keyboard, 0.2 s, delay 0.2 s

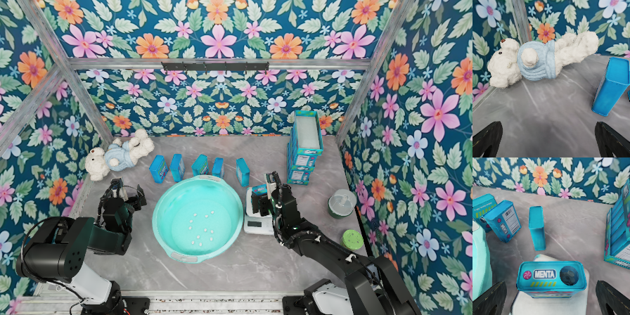R 107 759 457, -24 45 86, 96 0 27, 92. L -415 800 487, -29 24 93, 96 6 28, 94. Camera 905, 0 78 63, 100 0 0

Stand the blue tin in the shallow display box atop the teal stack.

R> a3 f14 w7
